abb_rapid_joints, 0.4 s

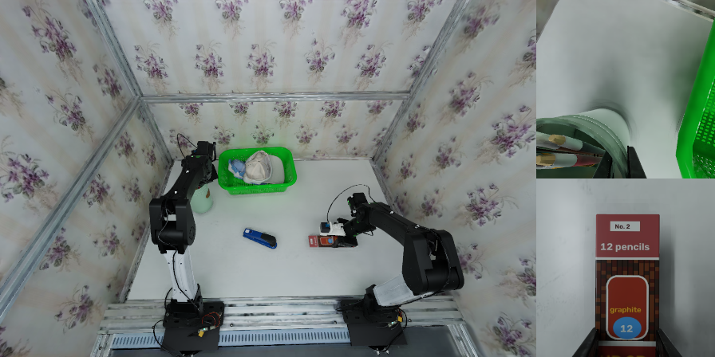R joints 4 89 50 -49 -25 -84, 243 -216 52, 0 42 -91, 100 -3 -1, 41. L joints -2 117 102 -49 -16 -25, 496 328 142, 44 25 -86, 45 -89 -3, 11. Camera -122 61 888, 64 -2 -77, -2 -100 1
T_ROB_R: MoveAbsJ [4.2,89.0,49.6,-49.1,-24.8,-83.8], vmax, fine, tool0;
T_ROB_R: g_MoveTo 41.5;
T_ROB_L: MoveAbsJ [-2.4,116.9,101.8,-48.9,-15.6,-25.0], vmax, fine, tool0;
T_ROB_L: g_MoveTo 11.1;

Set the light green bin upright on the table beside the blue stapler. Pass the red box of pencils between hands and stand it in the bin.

T_ROB_R: MoveAbsJ [3.6,86.8,52.2,-54.7,-24.7,-85.3], vmax, fine, tool0;
T_ROB_R: g_MoveTo 34.5;
T_ROB_L: MoveAbsJ [-2.7,115.4,104.5,-49.7,-16.4,-25.5], vmax, fine, tool0;
T_ROB_L: g_MoveTo 5.3;
